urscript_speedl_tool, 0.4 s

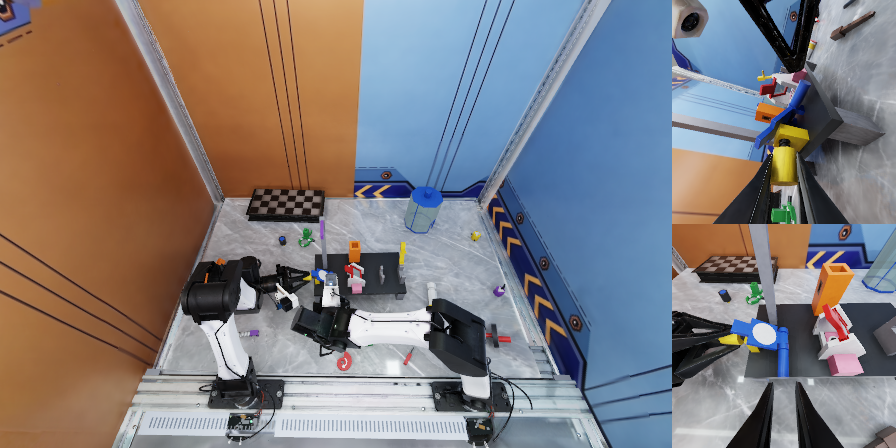R -19 793 376, -1 53 85, 100 0 2, 22. L -105 811 450, 97 7 24, 1 95 -32, 25. Camera 897, -1 77 64, 100 1 0

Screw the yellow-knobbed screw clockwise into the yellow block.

speedl(in_tool([0.000, 0.000, 0.000, 0.00, 0.00, 0.00]), a=5) # right
rq_move(198) # right
speedl(in_tool([-0.008, 0.000, -0.009, 0.04, -0.05, 0.13]), a=5) # left
rq_move(158) # left
